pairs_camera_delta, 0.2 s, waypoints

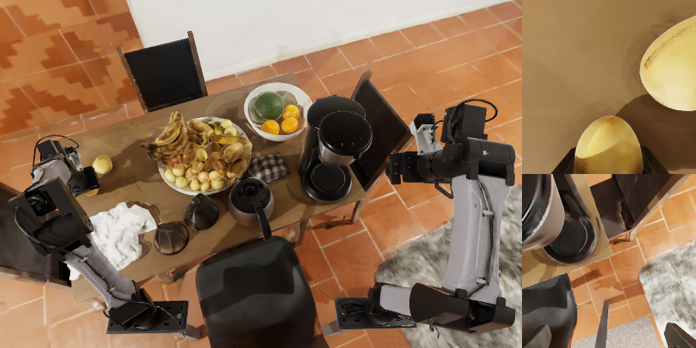R 348 -9 738, -3 6 100, 100 -1 3, 92. L -561 39 1024, -14 19 97, 91 -37 20, 46. Camera 934, 0 -51 -86

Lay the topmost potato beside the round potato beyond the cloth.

R: position x=+0 y=+0 z=+0 | L: position x=-5 y=+3 z=+2 rotation rx=-0.6 ry=-1.0 rz=-0.2 grip=-46
